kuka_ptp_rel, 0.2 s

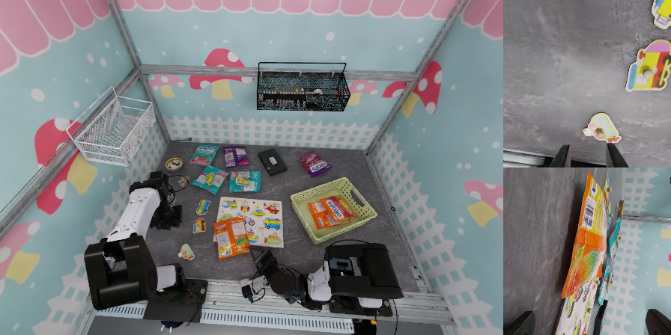R joints 88 109 21 63 41 -75, 119 48 49, 67 67 -33, 21 25 94, 89. L joints 15 74 52 -68 0 0, 190 355 101, 0 -1 -100, 26 -97 0, 28. Camera -117 55 833, 64 3 -77, 6 -100 1

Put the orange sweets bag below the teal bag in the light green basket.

R: PTP_REL {A1 -0.41, A2 -0.04, A3 0.15, A4 0.09, A5 -0.77, A6 -0.43}
R: GRIP(90.0)
L: GRIP(28.0)
